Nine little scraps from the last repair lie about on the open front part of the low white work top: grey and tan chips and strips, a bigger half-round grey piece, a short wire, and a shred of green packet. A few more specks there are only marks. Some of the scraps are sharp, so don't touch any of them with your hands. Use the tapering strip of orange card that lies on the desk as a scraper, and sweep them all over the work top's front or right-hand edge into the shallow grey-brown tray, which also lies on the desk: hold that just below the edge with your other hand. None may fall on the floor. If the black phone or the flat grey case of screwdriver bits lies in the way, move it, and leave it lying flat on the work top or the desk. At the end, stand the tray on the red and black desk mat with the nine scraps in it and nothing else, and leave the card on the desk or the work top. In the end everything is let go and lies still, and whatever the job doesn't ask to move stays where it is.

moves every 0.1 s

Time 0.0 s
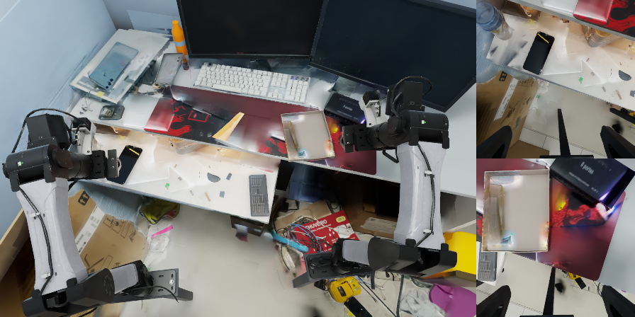C561 R577666354495589545600502508092 L402663335496588546600500508092

L513507503502496500500
L526513507503492500500
L528513507504491500500
L527508506507491501500
L525506505508491501500
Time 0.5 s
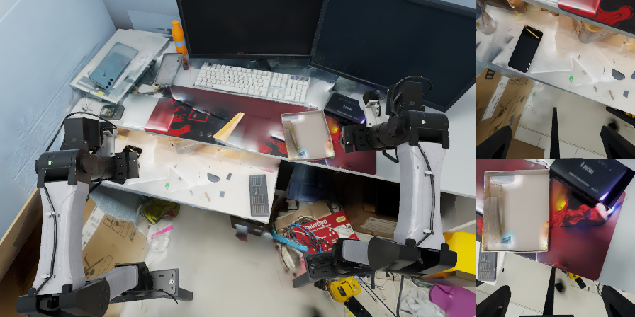C561 R577666354495589545600502508092 L412670337497590544600499509092

L530509504507493500500
L521504504506494500500
L520505505506493500500
L523507505506494500500
L532511504505496500500
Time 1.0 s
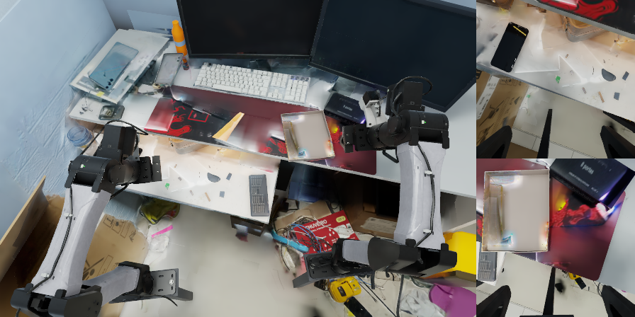C561 R577666354495589545600502508092 L426677338497589546600499509092

L523506504505496499500
L521506505505495499500
L524510506505495500500
L533515505504497500500
L525512505503497500500
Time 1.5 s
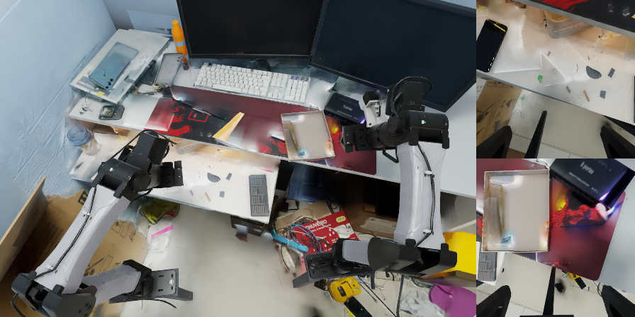C561 R577666354495589545600502508092 L440683338499588547600498507092

L523512507503496500500
L526513507503495500500
L533518506502497501500
L525514505502497501500
L523514506503496501500
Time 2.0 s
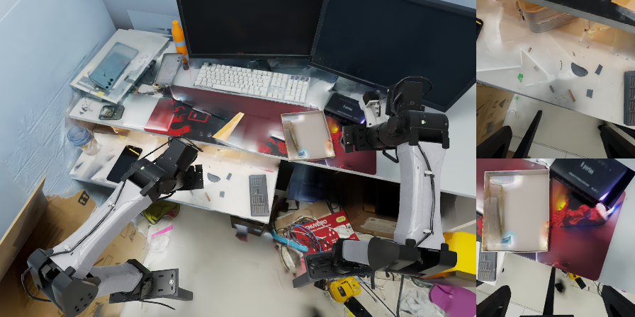C561 R577666354495589545600502508092 L452689339499589546600498506092

L526514506503496500500
L534518505503498501500
L524515504502497501500
L523515505502497501500
L526515505503497501500
